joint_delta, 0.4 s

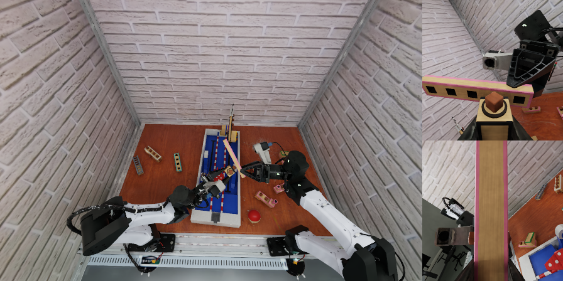R joints 15 59 38 17 -68 45, 206 -70 313, 5 100 -2, 66 -4 -75, 31. L joints -59 72 22 70 -2 33, 198 -11 306, 52 -79 33, -62 -61 -50, 31. Camera -118 50 890, 63 1 -78, 2 -100 1

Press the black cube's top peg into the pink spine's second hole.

R499494497504499499469 L500500500499500500469
